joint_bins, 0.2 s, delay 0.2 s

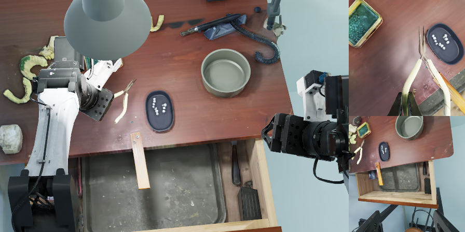R joints -4 78 86 -74 -20 12, 297 -195 259, 39 32 -86, -12 -91 -39, 74. L joints -4 123 106 -56 14 32, 480 154 99, 26 -26 -93, -63 -78 4, 10. Camera 3 42 1119, 38 -4 -92, -11 -99 0

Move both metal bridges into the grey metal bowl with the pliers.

135 128 114 150 116 150 171 122 120 123 121 117 105 0
